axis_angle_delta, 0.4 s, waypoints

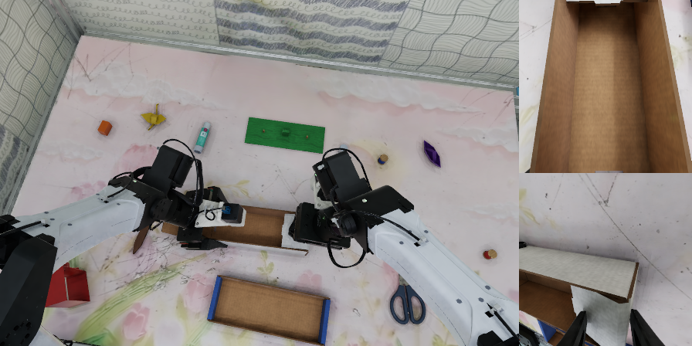R 308 -59 53, -1 36 -93, 2 -93 -36, 41. L 305 105 14, 2 -65 -76, -100 -2 0, 77. Camera 150 12 767, 35 4 -94, 15 -99 1

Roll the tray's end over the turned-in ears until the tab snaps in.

right position: 0.2 0.1 -1.7; rotation: -1.00 -0.03 -0.06 14.3; gripper: 4.1
left position: 0.0 0.0 0.0; rotation: 0.53 -0.01 0.85 0.2; gripper: 7.3
